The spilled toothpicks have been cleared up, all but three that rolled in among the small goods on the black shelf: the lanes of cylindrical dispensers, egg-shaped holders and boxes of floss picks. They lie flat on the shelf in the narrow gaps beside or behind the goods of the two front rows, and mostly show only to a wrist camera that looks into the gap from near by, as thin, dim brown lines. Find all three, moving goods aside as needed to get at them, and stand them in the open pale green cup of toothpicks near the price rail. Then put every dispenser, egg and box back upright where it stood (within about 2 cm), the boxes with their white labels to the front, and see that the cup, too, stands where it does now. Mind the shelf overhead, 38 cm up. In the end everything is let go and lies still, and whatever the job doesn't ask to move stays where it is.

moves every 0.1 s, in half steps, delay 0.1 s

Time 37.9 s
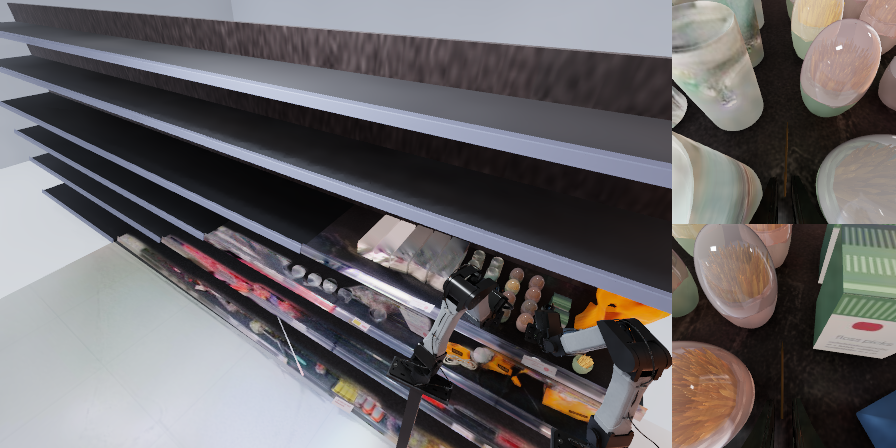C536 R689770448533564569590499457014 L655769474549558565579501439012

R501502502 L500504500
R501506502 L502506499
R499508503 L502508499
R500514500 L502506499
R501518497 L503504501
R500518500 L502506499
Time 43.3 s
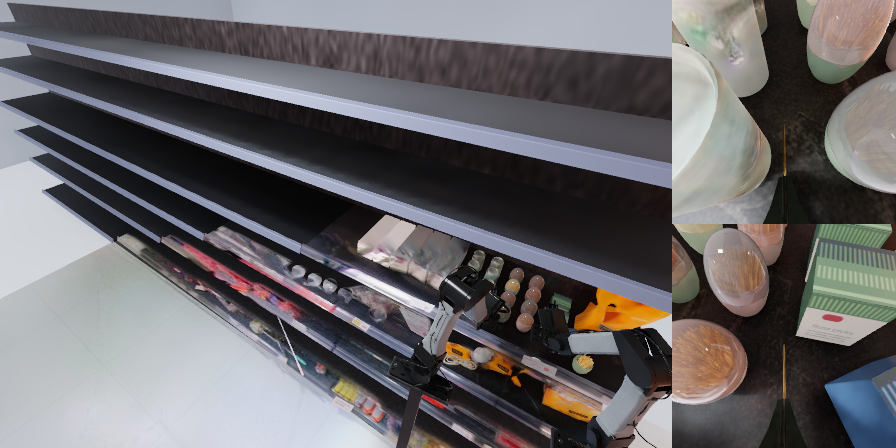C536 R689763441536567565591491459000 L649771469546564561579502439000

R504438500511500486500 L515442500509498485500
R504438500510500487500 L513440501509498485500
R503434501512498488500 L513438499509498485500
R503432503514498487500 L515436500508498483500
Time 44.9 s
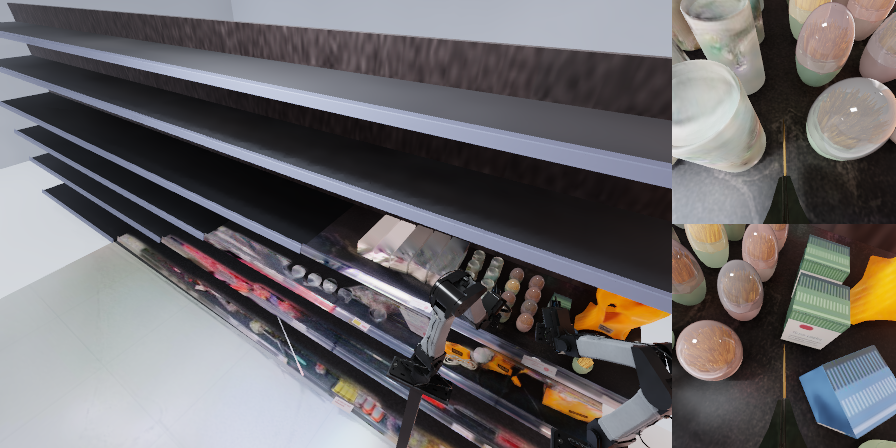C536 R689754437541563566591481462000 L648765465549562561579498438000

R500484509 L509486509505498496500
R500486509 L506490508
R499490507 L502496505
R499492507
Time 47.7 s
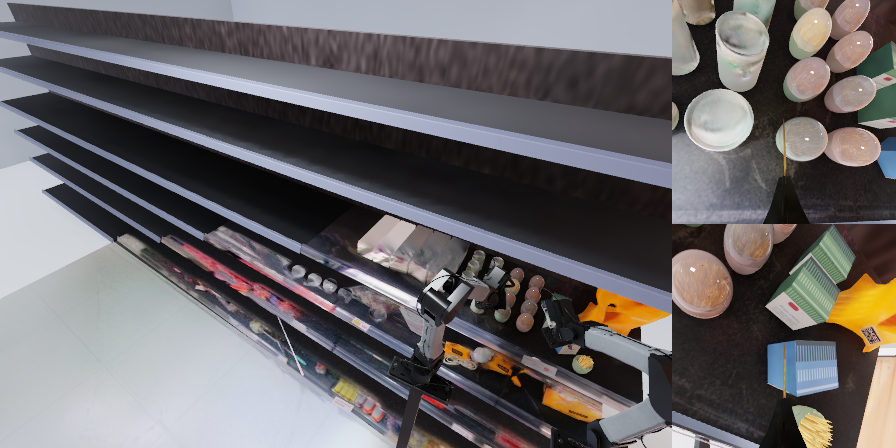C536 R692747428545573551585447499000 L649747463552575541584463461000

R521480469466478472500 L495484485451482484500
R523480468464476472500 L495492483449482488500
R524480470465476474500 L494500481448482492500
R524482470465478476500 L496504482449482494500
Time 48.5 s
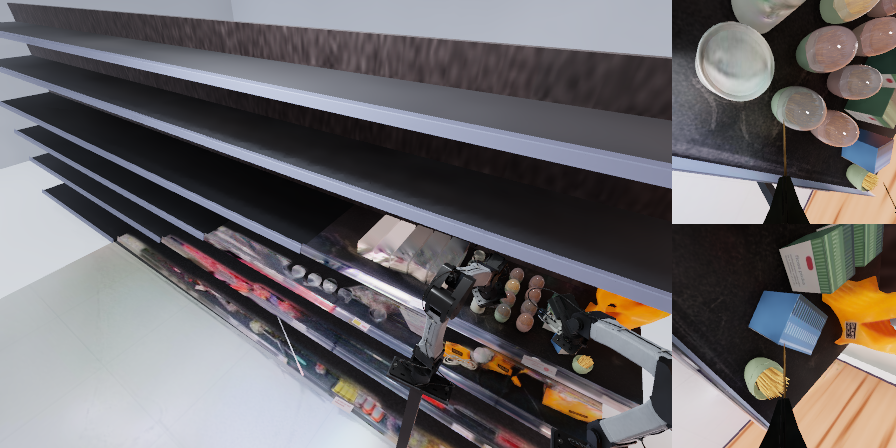C536 R696742418551579534567439542000 L647745458549586512587451497000

R526492471460478478500 L502502479451482498500
R526494471458478479500 L502500479451482498500
R529498472456480480500 L503500481453482499500
R531504471452480480500 L503498483457482497500
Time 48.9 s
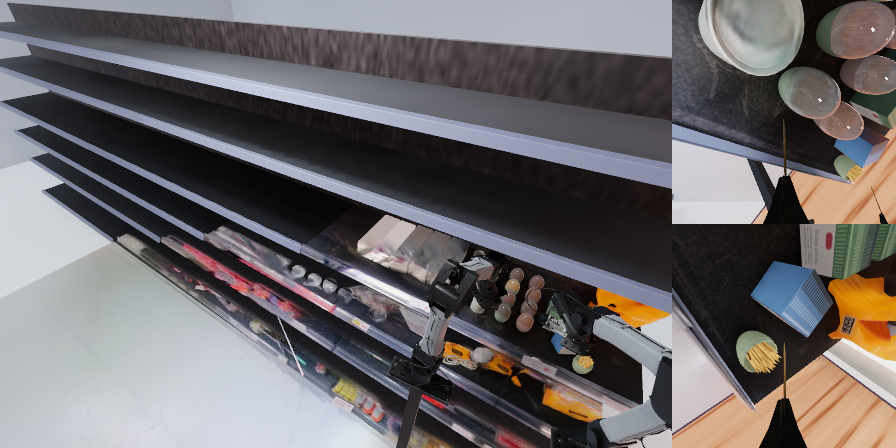C536 R699739414554580526556443560000 L647746456547588497588454515000

R533508475450480481500 L504498485462482497500
R533508477451480482500 L502498486464484498500
R533508481452482486500 L500496491473488499500
R533508481453484488500 L498496495481492497500
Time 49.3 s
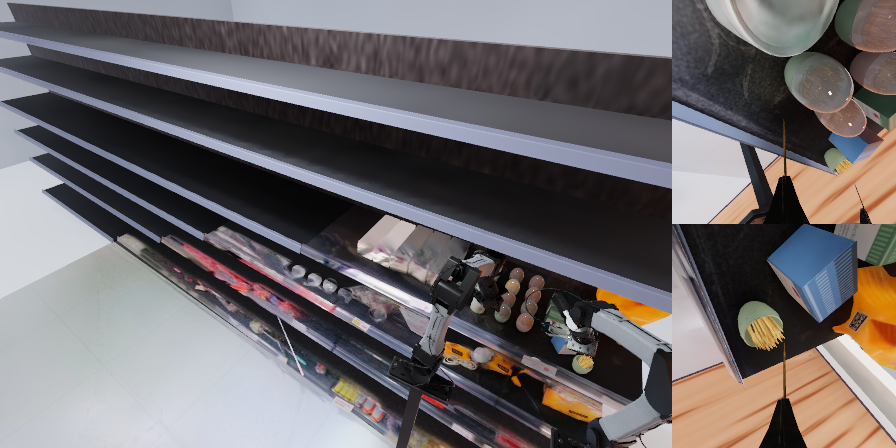C536 R702739410558581513545455577000 L648746454546588486587458527000

R530508484458486488500 L497496497488494497500
R527510486461486491500 L495498498488494499500
R522510490464488494500 L495500498490494498500
R519510489467490495500 L495500498490494498500
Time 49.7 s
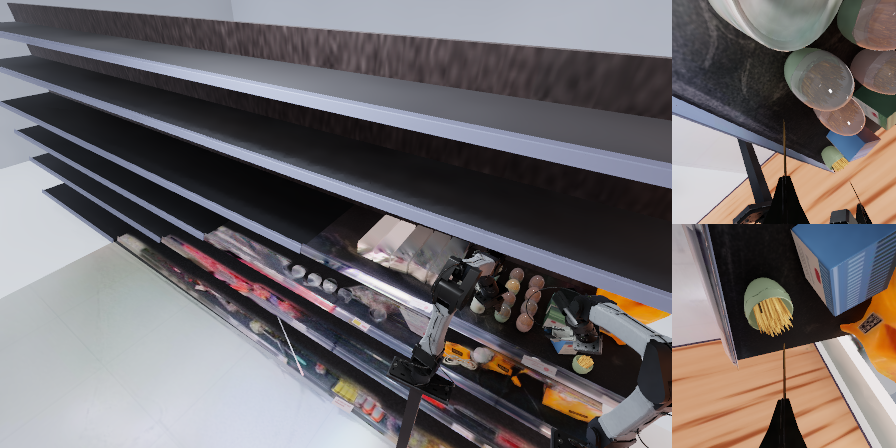C536 R706739409560580502538469587000 L649746453547587484586459529000

R516516491474492496500 L495500498491496500500
R511522491481496495500 L496502495494498501500
R510526489485498496500
R509530490487500495500
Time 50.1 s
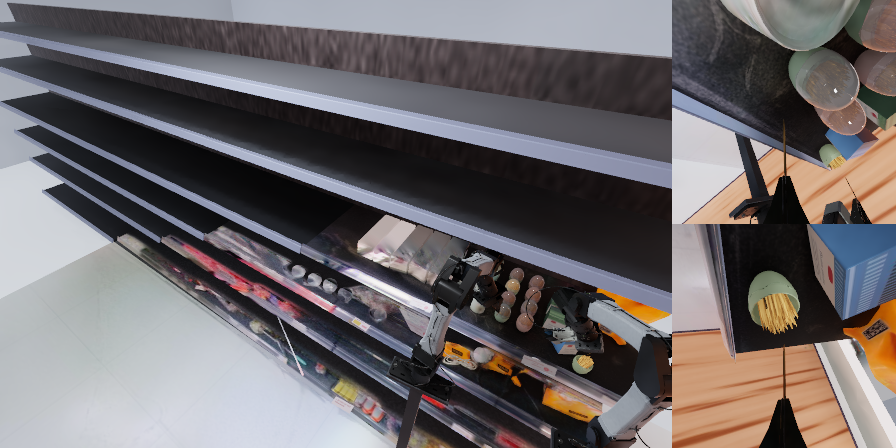C536 R707740409560580498535476591000 L648746453547586482586460532000

R510530487488500497500
R509530481485500496500
R508528479483500497500
R507528477483500497500
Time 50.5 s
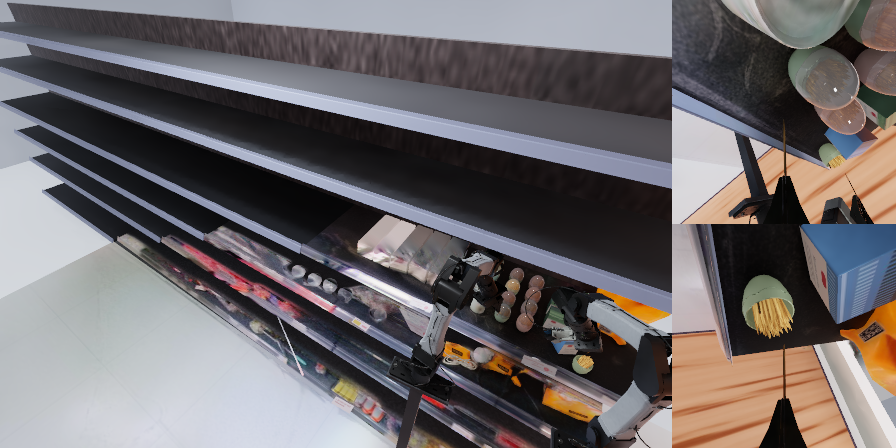C536 R707741410560580500534475590000 L648746453548586482585460533000

R508526479485500496500
R508526479485502496500
R507520482488502497500
R506512489493500499500
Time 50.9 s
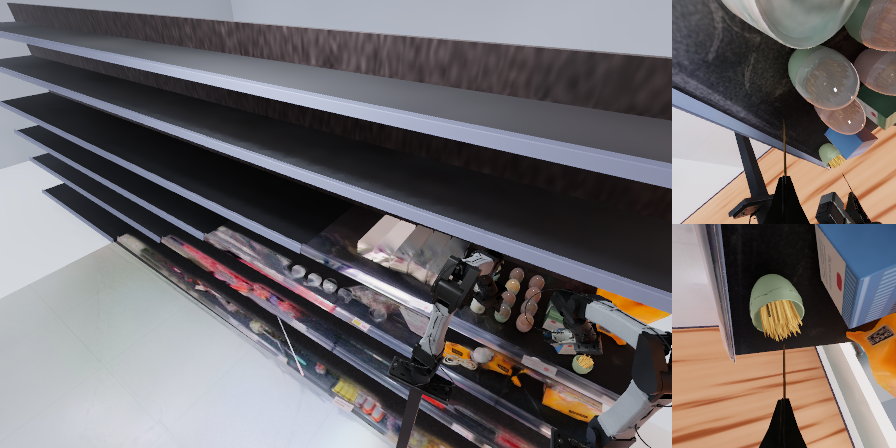C536 R708743409561579496534479592000 L648746453548586482585460533000

R503504492
hold
hold
hold
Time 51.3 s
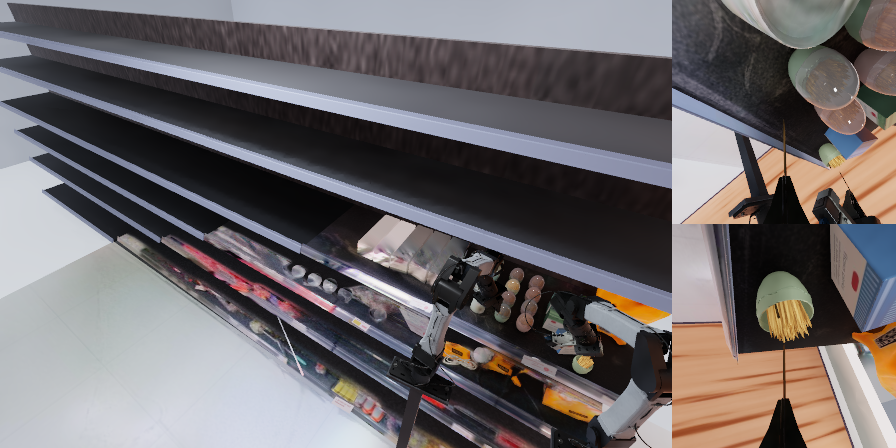C536 R708744408561579494534481592000 L648746453548586482585460533000

R499520494497500499500
R500542489
R498552490
R498554495
R497546499
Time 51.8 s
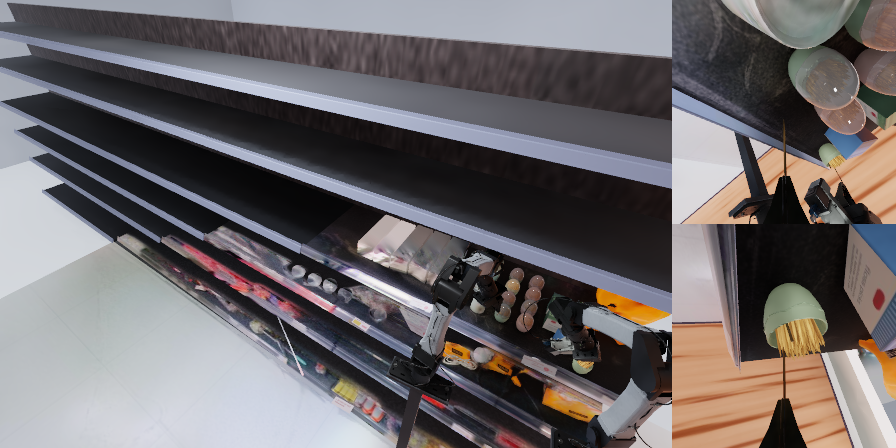C536 R708750406562579494534481592000 L648746453548586482585460533000

R497542499
R498522505
R499504512503500501500
R497498512
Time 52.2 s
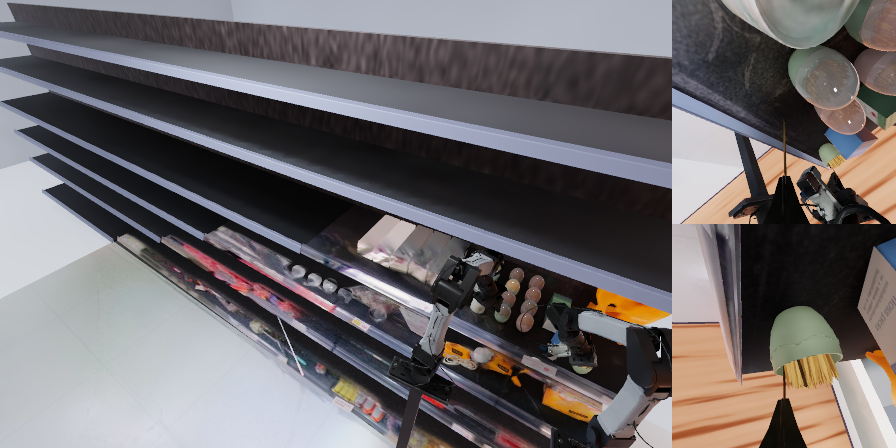C536 R708756406562578493534482592000 L648746453548586482585460533000

R497496512
R499496512
R499496512
R499496512504500500516
R499496512504500500516
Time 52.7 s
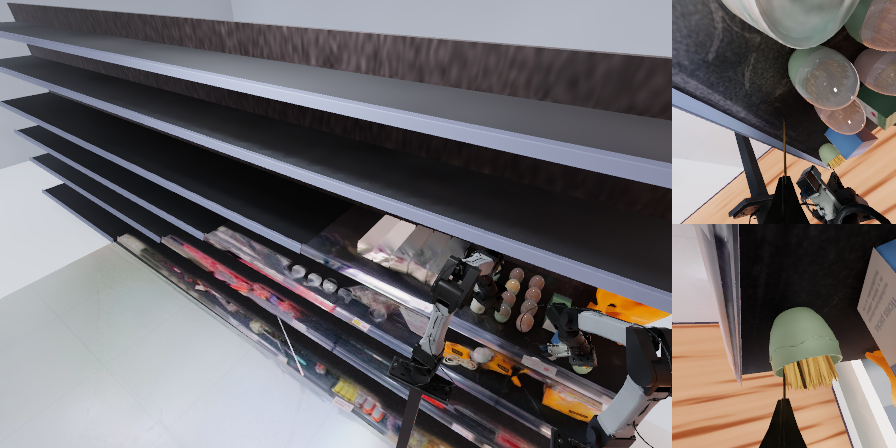C536 R708756406562578493534482592003 L648746453548586482585460533000

R498496510503500501510
R498496510
R498496510
R499496507
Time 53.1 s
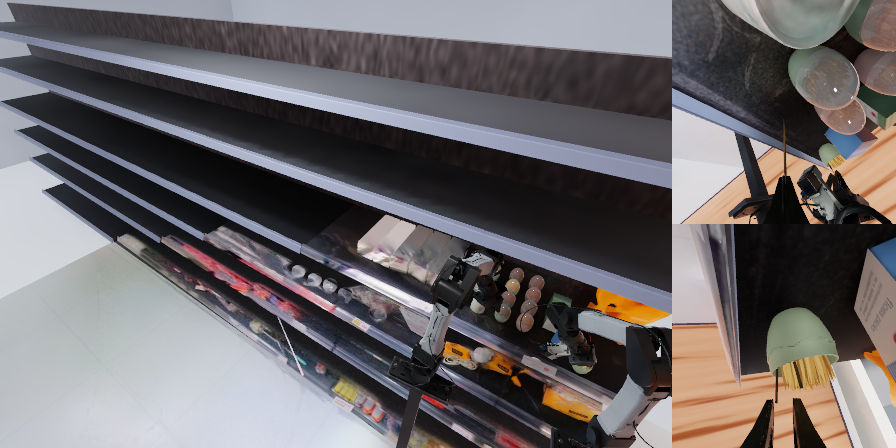C536 R708756407562578494534481592015 L648746453548586482585460533000

R497498503
hold
R491482500
R485464500
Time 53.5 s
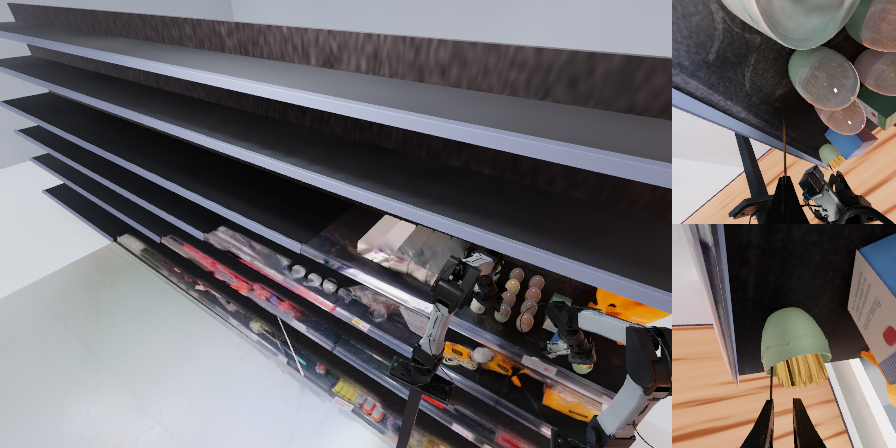C536 R708755407562578494534481592015 L648746453548586482585460533000

R485464506513504501500
R484470514528506503500
R484472514537510505500
R482470514545512508500
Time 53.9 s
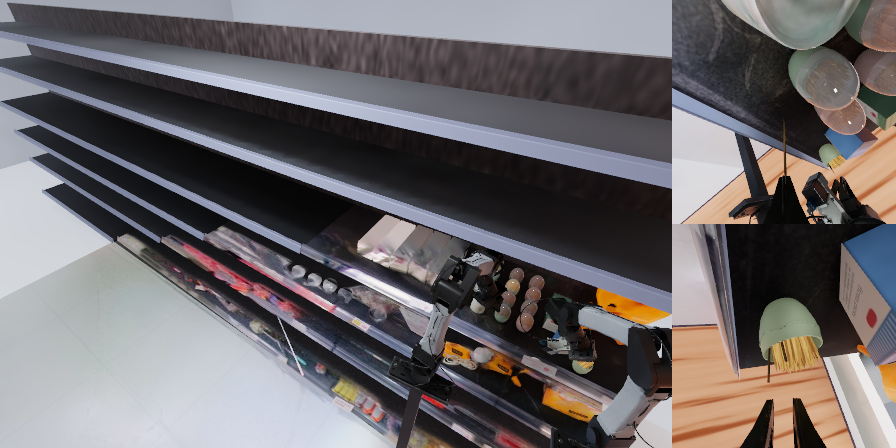C536 R707751409561579496535477591015 L648746453548586482585460533000

R480480513547512512510
R477492508546514515510
R475504509542514516516
R474510509539516520511
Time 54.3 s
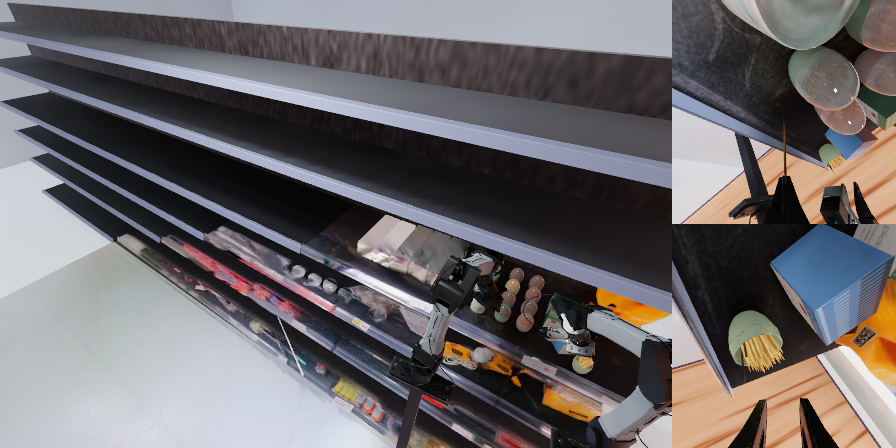C536 R705747414558580514542455579028 L648746453548586482585460533000

R476518511538516522520
R477522512539518524515
R481524511538518527522
R485526511537520530516
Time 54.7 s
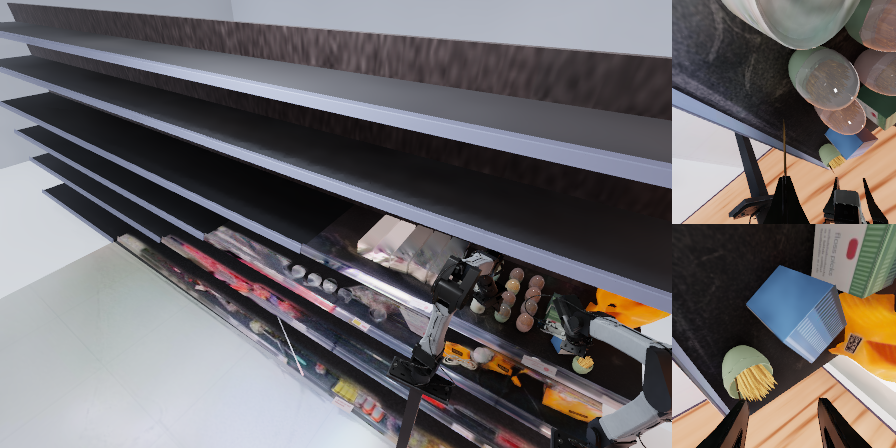C536 R703749419552580529552443564054 L648746453548586482585460533000

R488524512538520531518
R494524511536522532511
R495520509535522535516
R496518511534520537511
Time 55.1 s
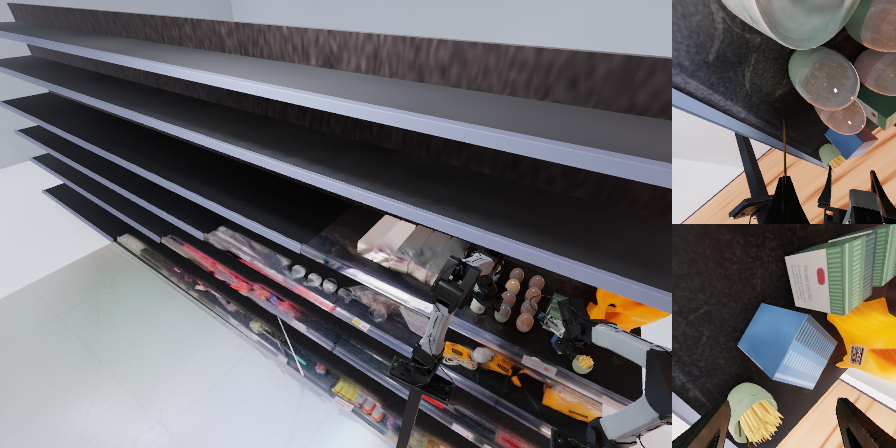C536 R702752425545579541565439546079 L648746453548586482585460533000

R498512510534518537505
R496508511533518540500
R495504509532516543500
R496500511531516545500
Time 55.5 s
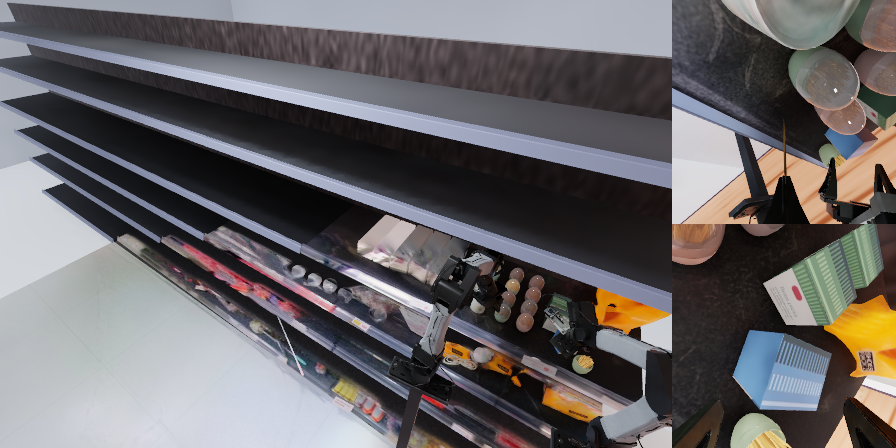C536 R703753429537577552578444528087 L648746453548586482585460533000

R497498508529514546500
R495496509527512547500
R494498507524512550500
R494498507522510549500
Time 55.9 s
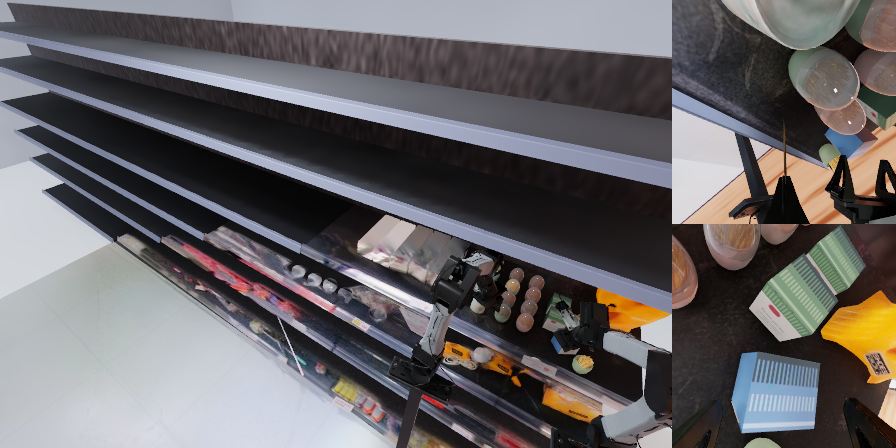C536 R706751432528575560590457512087 L648746453548586482585460533000

R490500502517506538500
R490502502514506537500
R492506501513506538500
R494508501507506532500
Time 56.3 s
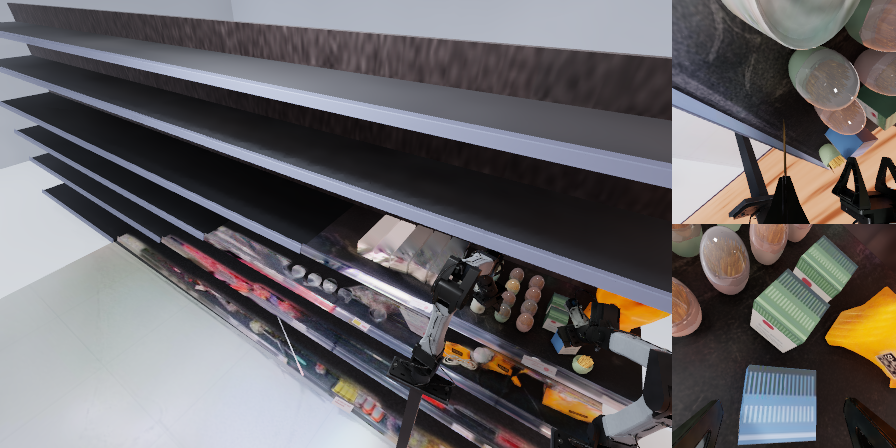C536 R707750434518573566596473504087 L648746453548586482585460533000

R494510501508506534500
R495508504509506535500
R500504504509506535500
R495504504508504534500
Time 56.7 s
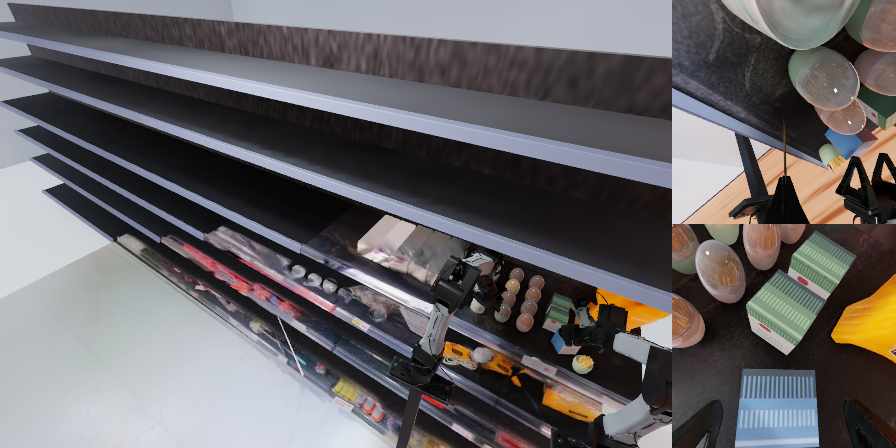C536 R708752434511573568599487498087 L648746453548586482585460533000

R493498505509502525500
R492492506507500516500
R492492506505500511500
R493494505503500507500
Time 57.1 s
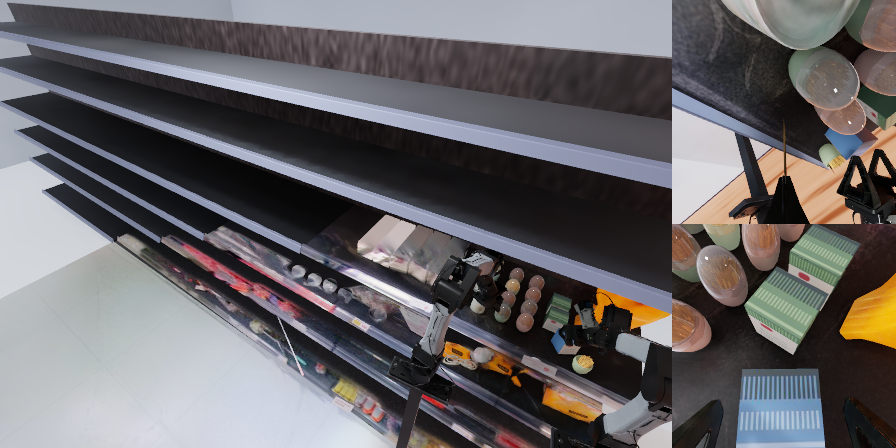C536 R708753434505572569600497497087 L648746453548586482585460533000

R497494503504500505500
R497492503504500505500
R497492503
R499494503
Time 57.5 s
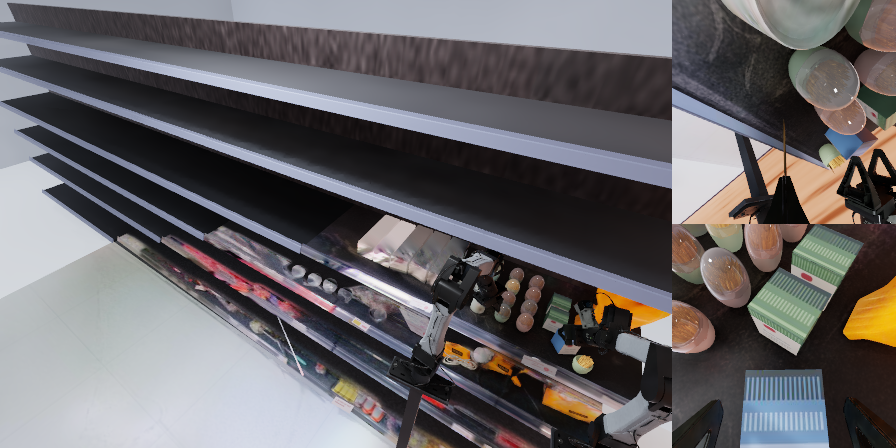C536 R708753434503572569600499497087 L648746453548586482585460533000

R501494502
R501494502
R501496502
R501496502
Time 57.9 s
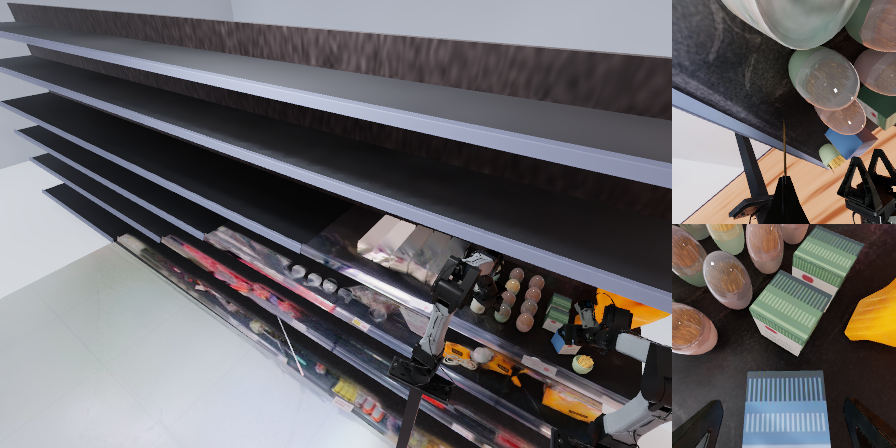C536 R707752434502572570600500496087 L648746453548586482585460533000

R501496502
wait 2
R500518496498500501500
R498538490
R496556486495498502500
R491580475487498506500
R490582472485498506500
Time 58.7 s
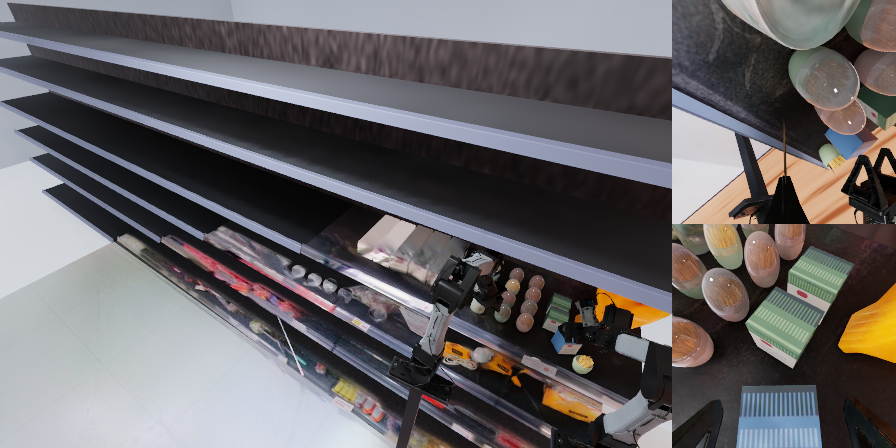C536 R709752437504568573600498496087 L648746453548586482585460533000

R488570473486498504500
R491548480490498502494
R494532487492498501494
R494528487492498501491
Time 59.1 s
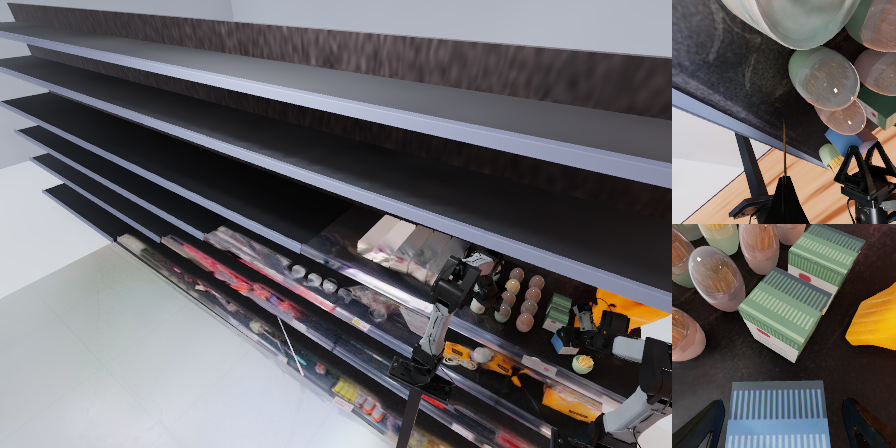C536 R709757436504569573600499496083 L648746453548586482585460533000

R494528485492498501494
R494528485492498501500
R494528485492498501500
R494528485492498501500
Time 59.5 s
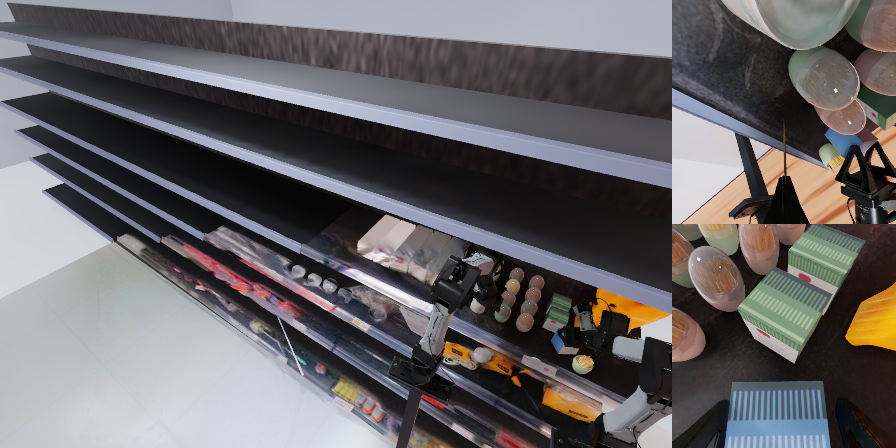C536 R709757436503569573600499496076 L648746453548586482585460533000

R494528485492498501500
R494526485492498501493
R494522487494498501493
R495516489
R497510493
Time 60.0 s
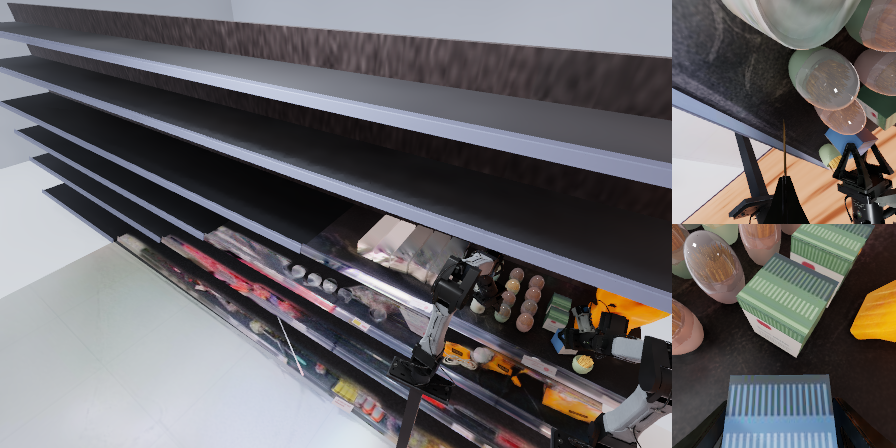C536 R708759435503570571600499497069 L648746453548586482585460533000

R499504498
hold
R500500500500500500482
R500500500501500502482
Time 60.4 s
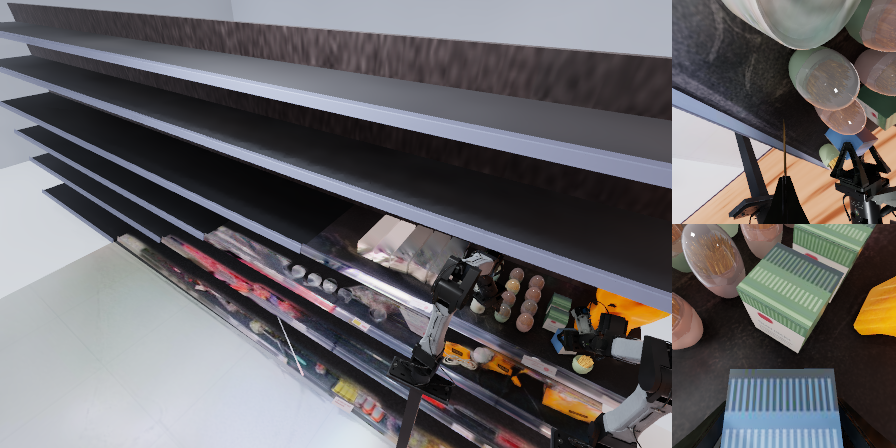C536 R708760435502571570600499497065 L648746453548586482585460533000

R500500500500502500490
R500500500500502500490
R500500500500500500490
R498482501500502500490
R498466501
R495460502500512500490
R494454511504520498490
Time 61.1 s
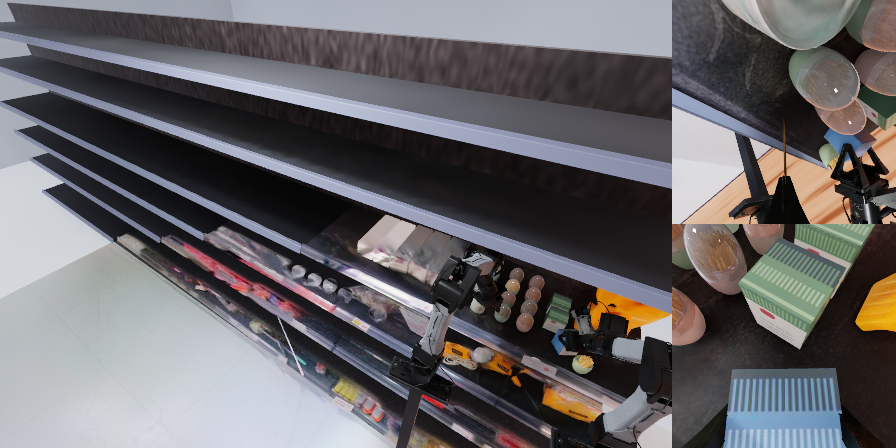C536 R707760433502573569600501497062 L648746453548586482585460533000

R494454520507526497490
R494452522510530498490
R498454521510532498490
R500454520509534496490
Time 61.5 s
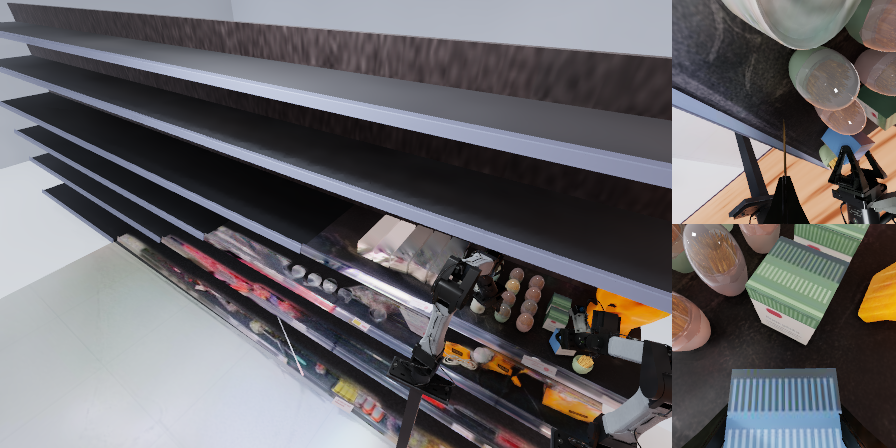C536 R704759434507574567599501488062 L648746453548586482585460533000

R500456520511534495490
R501456522511534495490
R502454523512536497490
R502454525514536496490
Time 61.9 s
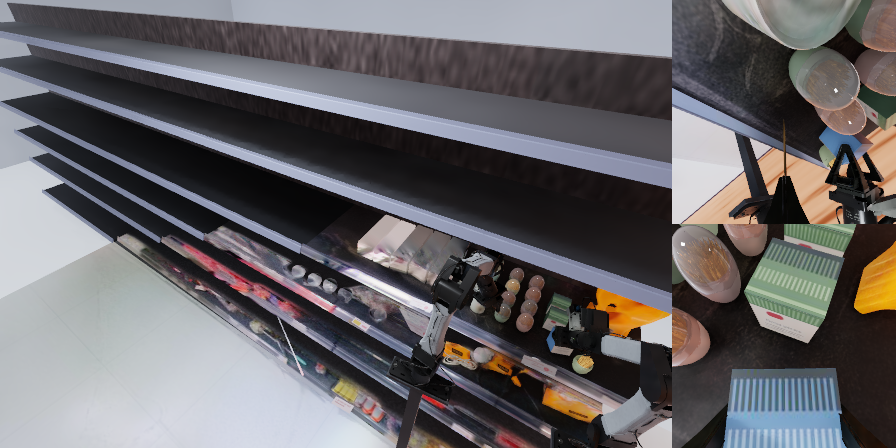C536 R702759434516575564597500475062 L648746453548586482585460533000

R504454529514536496490
R505456531514536496490
R505462531512536497490
R504470529509536496490
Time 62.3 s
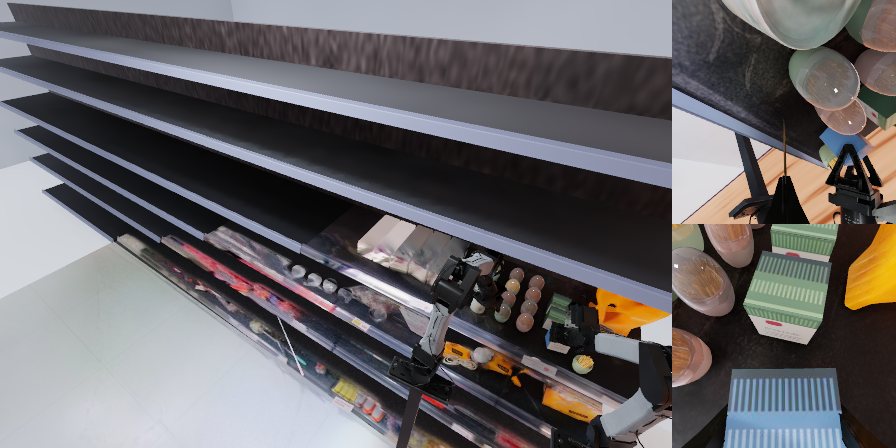C536 R700757436526574562593499462062 L648746453548586482585460533000

R504472529509536496490
R503472531511536495490
R504482529511534495490
R504494524509532496490
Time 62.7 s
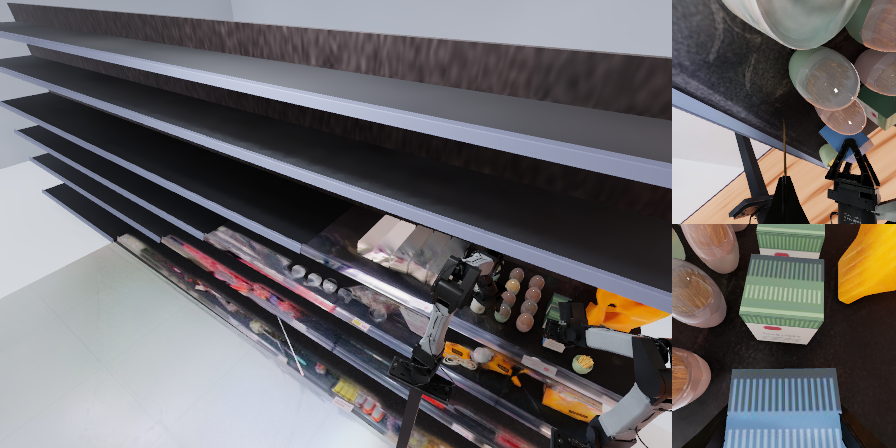C536 R699759438535574557586498450062 L648746453548586482585460533000

R507506516509524496490
R506510515509516496490
R506510508505510498490
R502508499501506497490
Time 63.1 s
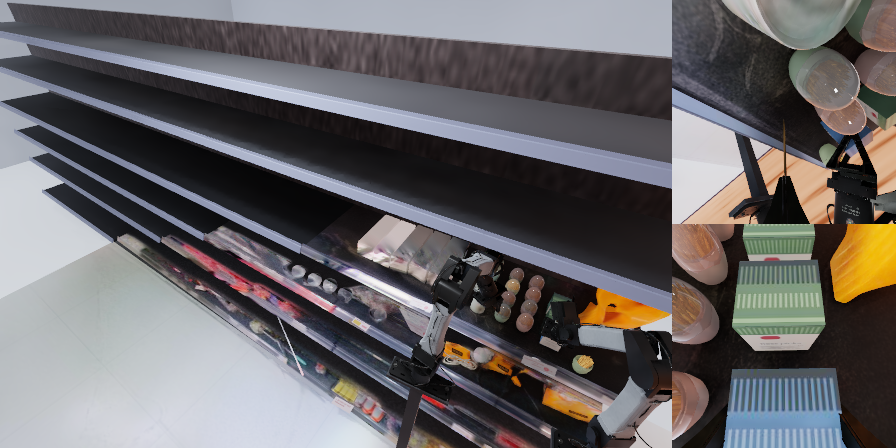C536 R699760440541572556581500442062 L648746453548586482585460533000

R500508496
R500508496
R500508496
R498508496
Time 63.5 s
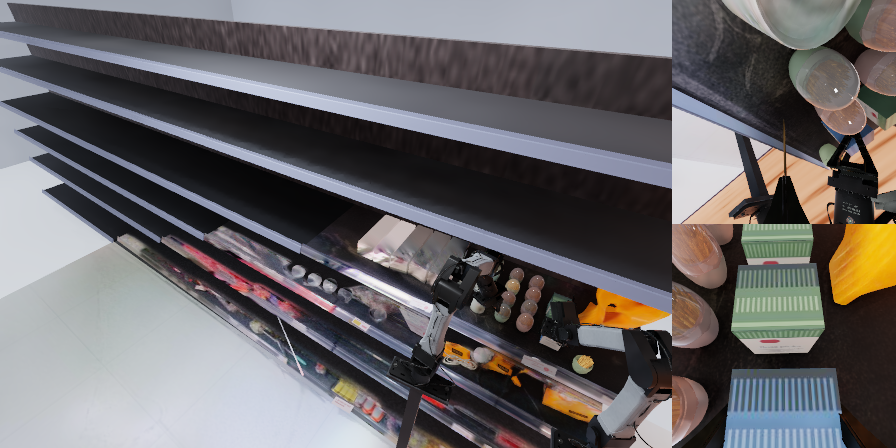C536 R700760441541571557581500441062 L648746453548586482585460533000

R498508495497504499525
R498506496497502499525
R498502496497502499515
R501492502
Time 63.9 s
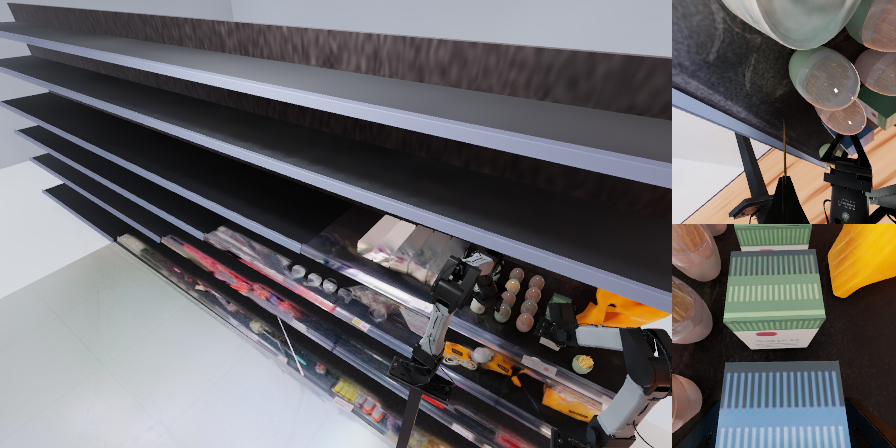C536 R699763440542572555580498440085 L648746453548586482585460533000

R502488504
R502488505
R501488506
R501488506
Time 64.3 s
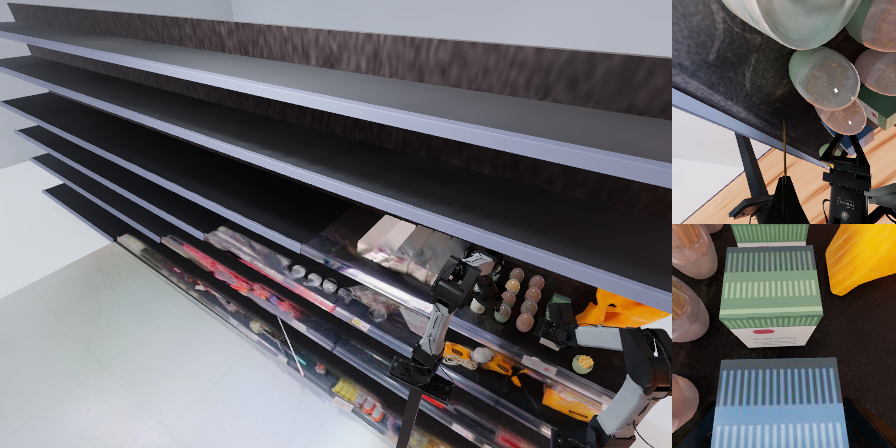C536 R700763439543572554580498439085 L648746453548586482585460533000

R501466506
R499444507504498500500
R499424512516496502500
R497412517526496504500
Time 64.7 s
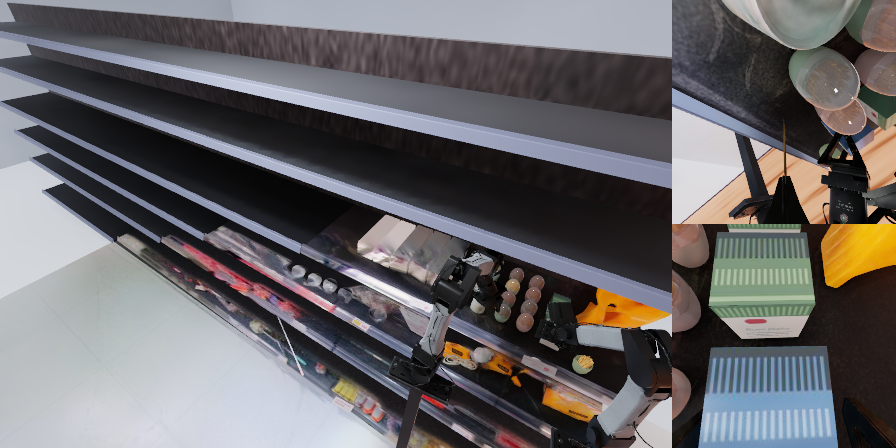C536 R700761437543574551580495440085 L648746453548586482585460533000

R496418500527492506500 L519504487501502497500
R495426483525488507500 L538506472
R497446458518486505500 L558506457504504498500
R503466442510484502500 L572506444502506499500
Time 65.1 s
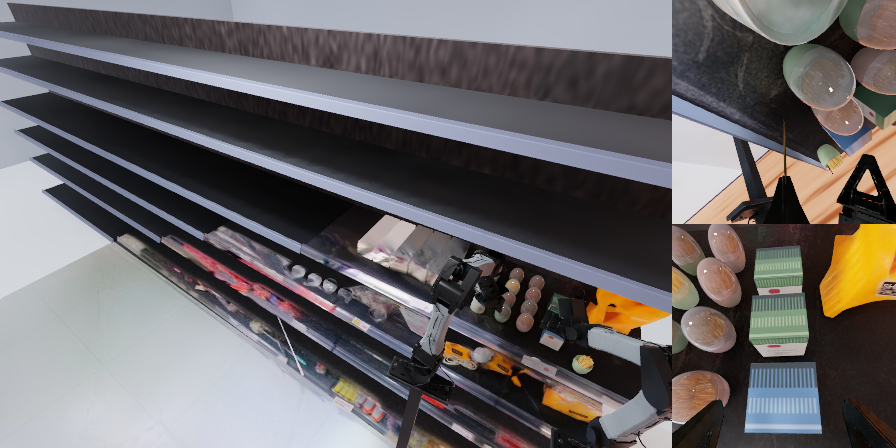C536 R699748437540566563581506442085 L651746452549585483585458531000

R504480446505486502500 L564508452
R507490438500484500500 L561508460501500502500
R512498429497484499500 L565502465504498500500
R516500418495484498500 L575492462505498498500
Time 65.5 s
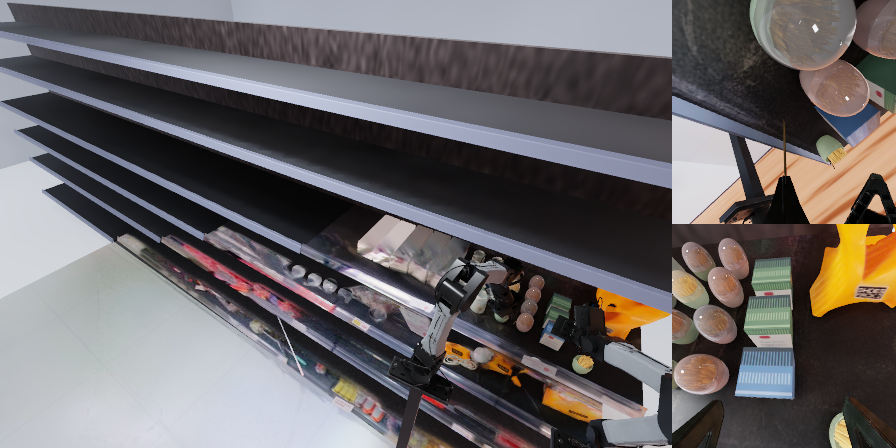C536 R700743427537564567583509445085 L660748443548585481586457527000

R507500447497484499500 L559486476505498498500
R510502448495486498500 L558484479505496498500
R516510438491488500500 L565482478507496495500
R525508423489490500500 L578480468507496495500
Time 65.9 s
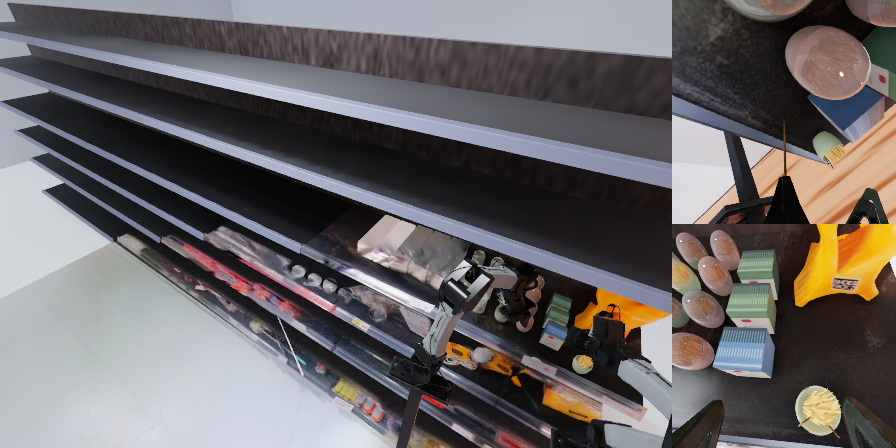C536 R704741416536565567585507448085 L668748437548586482587457526000

R514502448496488500500 L563482474505496496500
R510502449496490500500 L560484471505496496500
R513506440492492501500 L562484468503494497500
R520504428491496500500 L573484457502496495500
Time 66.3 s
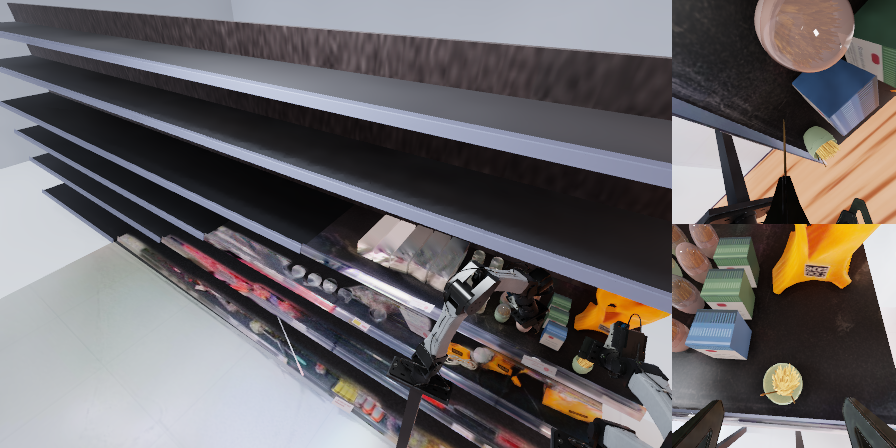C536 R709741404537568564584504446085 L676747432548586483586457526000

R512502453496494500500 L560484467502496495500
R501502469497492499500 L557484460501494497500
R499504472496492502500 L561484451499492498500
R501502473498496501500 L561484445497494499500
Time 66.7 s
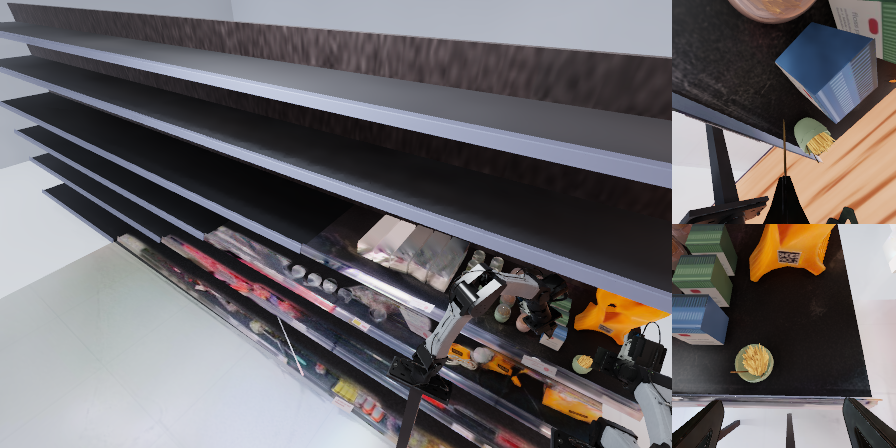C536 R712740395540570560582502443085 L683747426549586483586456526000

R503498477 L555486445496494500500
R502498479500496500500 L545484454496492502500
R500498480 L542484457496492502500
R500496485500496500500 L538484461498494501500
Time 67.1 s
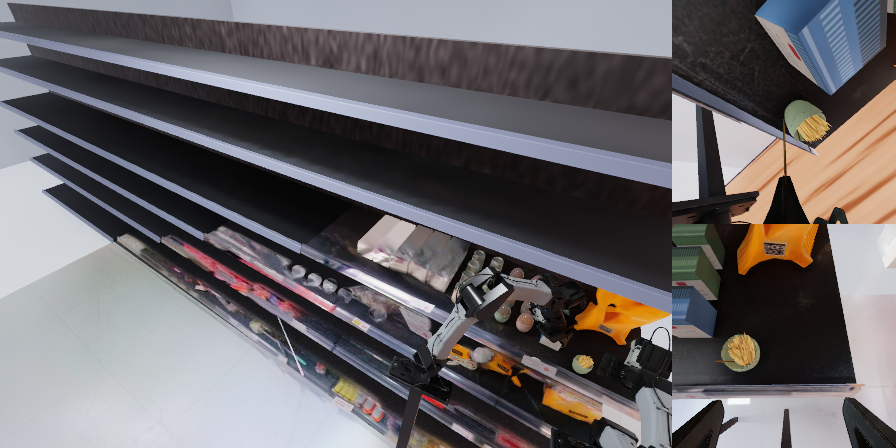C536 R714740390541571557581501441085 L690746417548586482586458529000

R499496494 L529486472
R499494494 L524488476499494498500
R500494491502496499500 L523486479
R500492489504498498500 L525486478499496498500
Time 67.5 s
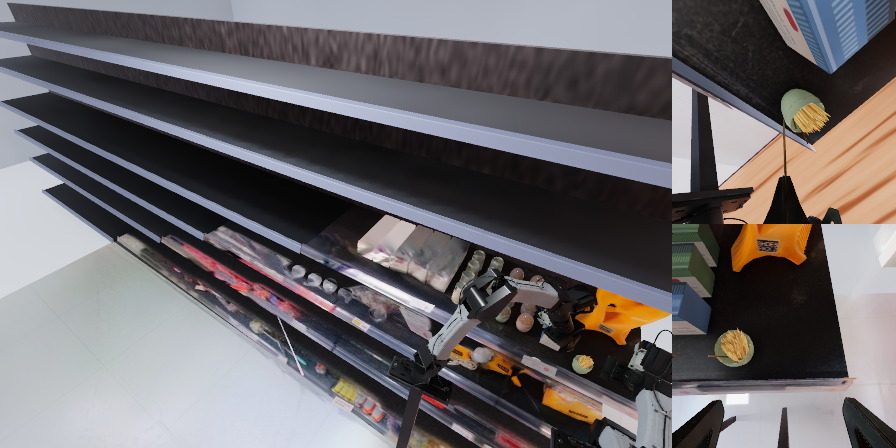C536 R715740387542571556580500440085 L692745413547586482586460531000

R499490492 L527484477
R500492491502498499500 L524488476
R500494491 L524488476499498498500
R500490496 L523488477
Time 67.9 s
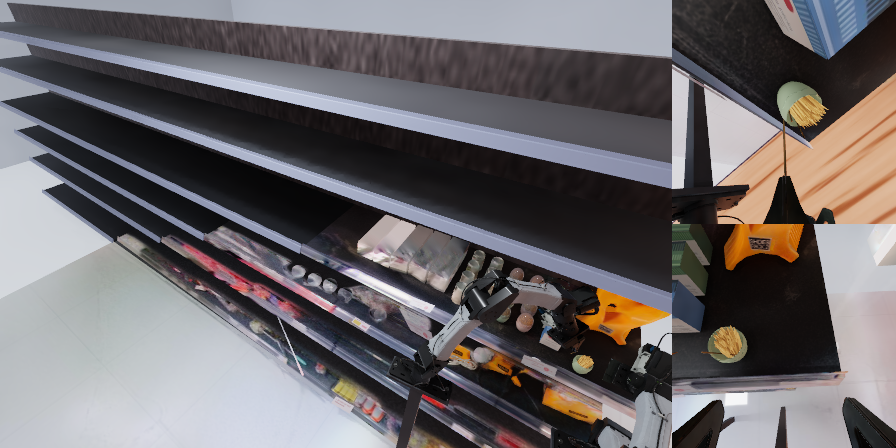C536 R715740384544571555579499438085 L694744411547586482586460532000

R498488501505496498500 L519490483
R496488506505494498500 L517490488
R496488506505494498500 L516492491
R496492506504494500500 L516492491
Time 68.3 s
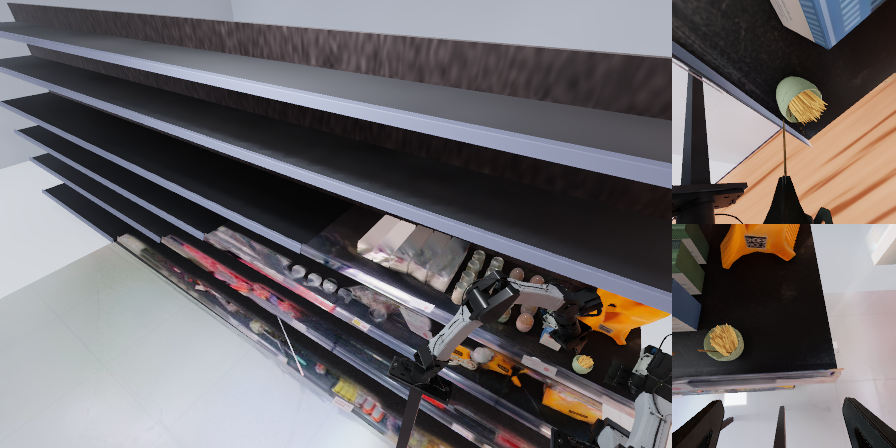C536 R716740383545571555578499438085 L695743410547586482585460533000

R496490506504494500500 L515492489
R498492505 L511494491
R498492505 L507496495
R499492503
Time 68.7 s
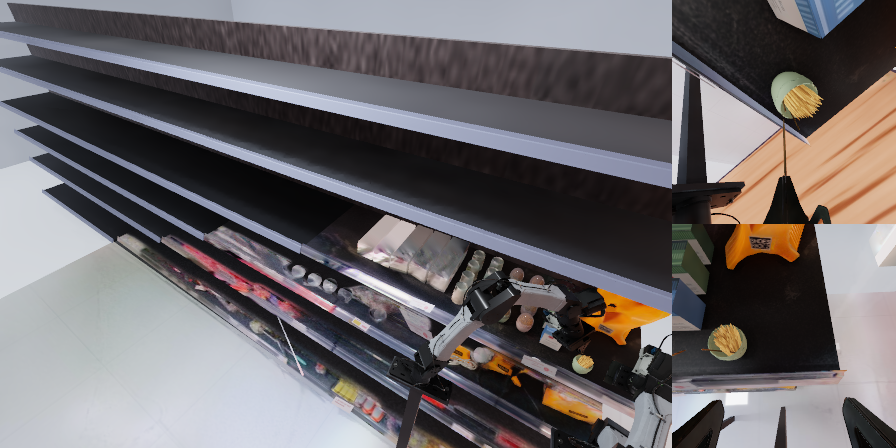C536 R715740383543571556580500440085 L696743409548586482585459533000

R501494502
R503494501
R503496501
R503496501
